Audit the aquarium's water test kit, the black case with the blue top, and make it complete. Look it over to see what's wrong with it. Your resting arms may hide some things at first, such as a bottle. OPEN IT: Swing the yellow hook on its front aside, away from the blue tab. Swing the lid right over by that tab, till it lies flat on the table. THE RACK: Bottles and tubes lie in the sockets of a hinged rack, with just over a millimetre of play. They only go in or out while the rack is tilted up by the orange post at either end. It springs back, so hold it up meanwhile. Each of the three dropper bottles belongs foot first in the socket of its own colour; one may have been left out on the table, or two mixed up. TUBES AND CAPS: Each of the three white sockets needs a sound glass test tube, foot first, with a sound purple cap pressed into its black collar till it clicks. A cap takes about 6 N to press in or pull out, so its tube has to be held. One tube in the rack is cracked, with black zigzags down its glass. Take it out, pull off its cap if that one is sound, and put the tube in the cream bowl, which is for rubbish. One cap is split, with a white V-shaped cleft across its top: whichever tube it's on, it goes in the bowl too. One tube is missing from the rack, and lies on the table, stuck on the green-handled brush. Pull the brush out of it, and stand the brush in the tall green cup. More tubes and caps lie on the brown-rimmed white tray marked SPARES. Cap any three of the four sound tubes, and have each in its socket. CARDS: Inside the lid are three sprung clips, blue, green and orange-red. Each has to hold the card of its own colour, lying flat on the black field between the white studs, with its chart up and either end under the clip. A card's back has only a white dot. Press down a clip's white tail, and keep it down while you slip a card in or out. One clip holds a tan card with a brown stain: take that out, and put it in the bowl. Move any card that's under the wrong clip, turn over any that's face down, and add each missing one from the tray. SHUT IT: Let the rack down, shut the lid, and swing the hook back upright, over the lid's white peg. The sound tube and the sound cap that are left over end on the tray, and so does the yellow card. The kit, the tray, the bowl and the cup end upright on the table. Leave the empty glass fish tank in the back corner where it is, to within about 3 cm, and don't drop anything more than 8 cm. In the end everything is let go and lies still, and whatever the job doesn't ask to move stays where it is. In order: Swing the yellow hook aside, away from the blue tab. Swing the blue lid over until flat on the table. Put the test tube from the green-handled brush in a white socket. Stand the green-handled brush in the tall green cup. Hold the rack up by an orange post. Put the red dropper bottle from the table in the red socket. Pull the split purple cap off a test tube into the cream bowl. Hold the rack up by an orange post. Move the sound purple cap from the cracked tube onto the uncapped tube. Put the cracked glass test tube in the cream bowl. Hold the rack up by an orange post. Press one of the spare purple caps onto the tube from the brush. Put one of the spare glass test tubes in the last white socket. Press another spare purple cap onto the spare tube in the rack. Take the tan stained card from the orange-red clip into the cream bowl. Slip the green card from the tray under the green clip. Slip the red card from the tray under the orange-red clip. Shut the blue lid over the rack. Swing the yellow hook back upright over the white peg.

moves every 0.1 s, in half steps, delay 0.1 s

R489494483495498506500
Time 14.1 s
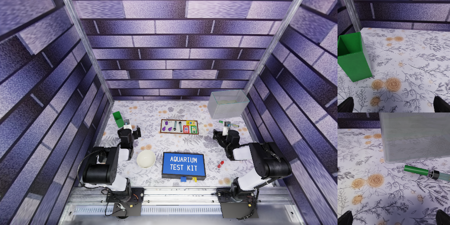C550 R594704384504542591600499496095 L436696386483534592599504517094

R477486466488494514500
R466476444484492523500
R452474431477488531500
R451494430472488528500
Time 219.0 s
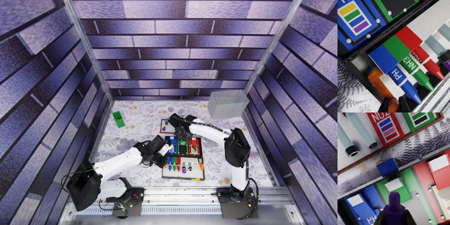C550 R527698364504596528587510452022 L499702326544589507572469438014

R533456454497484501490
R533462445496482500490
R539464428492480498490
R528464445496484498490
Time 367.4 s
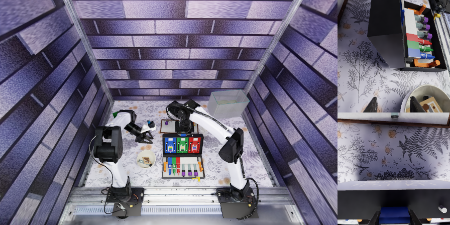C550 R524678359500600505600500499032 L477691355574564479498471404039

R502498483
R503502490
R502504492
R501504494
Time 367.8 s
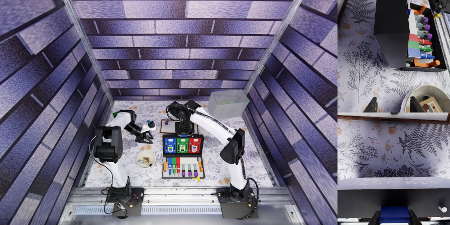C550 R524678358500600505600500499032 L477691355574564479498471404039

R501504494
R502504496
R502504496
R502504496
R502504496
R502504496
R502504496
R502504496
R502504496
R502504496496500498514
R502504496498500499511
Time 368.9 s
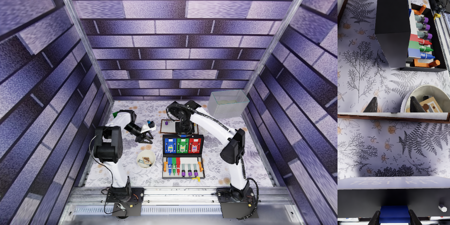C550 R524678356499600503600501498036 L477691355574564479498471404039

R501504503501500498506
R500502518510498498500
R495498527513498500500
R493498528515498501500
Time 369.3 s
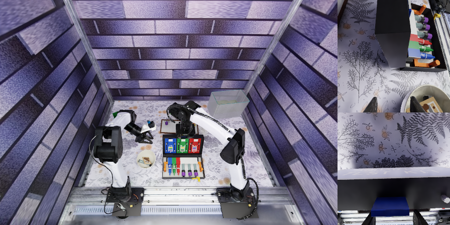C550 R525679353501600497600499497043 L477691355574564479498471404039

R493498532513496502500
R491500536512496504500
R491502536508496502500
R491504531506496501500
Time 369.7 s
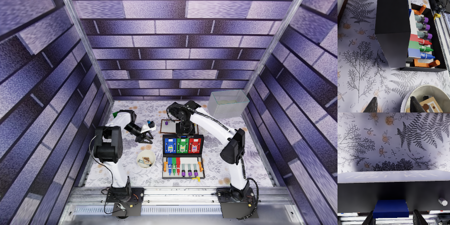C550 R524677355500600501600500498043 L477691355574564479498471404039

R493510528
R496518521
R497524519
R498522517
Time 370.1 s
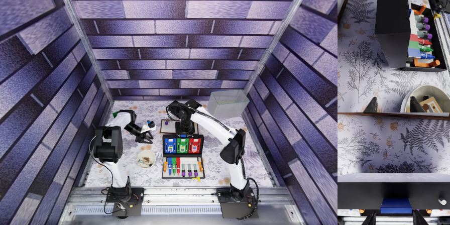C550 R523676356499600503600502499043 L477691355574564479498471404039

R498520517
R499516515
R499510511
R497502505
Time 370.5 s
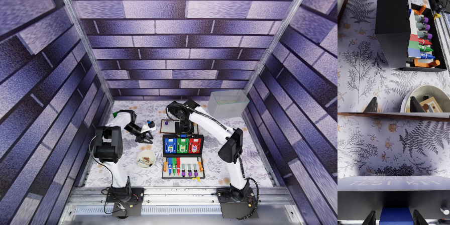C550 R523679358501600502600499499043 L477691355574564479498471404039

R496498503
hold
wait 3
R500500500499500502495
R500500500499500502495
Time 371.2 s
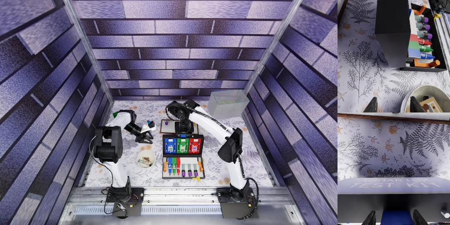C550 R523679358500600503600500500041 L477691355574564479498471404039

R500500500499500502495
R501500498500500500495
R501500498500500500495
R501500498500500500495
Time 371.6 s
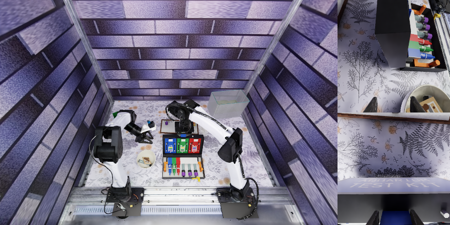C550 R524679358501600503600499500034 L477691355574564479498471404039

R499500497499500502495
R499500497499500502495
R497500496499500502495
R497500496499500502495
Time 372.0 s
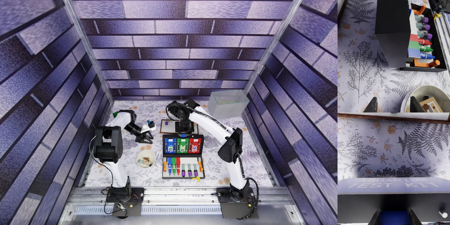C550 R524679358501600502600499500032 L477691355574564479498471404039

R497500496499500502508
hold
R497496487
R499492479
